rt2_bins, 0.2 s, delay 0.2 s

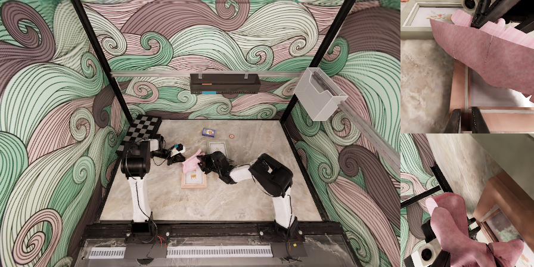R 367 75 66, 59 70 -41, -53 -4 -85, 29. L 391 167 33, 3 -84 -54, -100 -3 1, 13. Camera -129 69 885, 65 -1 -76, -1 -100 0

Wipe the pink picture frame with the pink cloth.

0 109 125 128 129 133 132 195 129 128 128 128 129 128 221
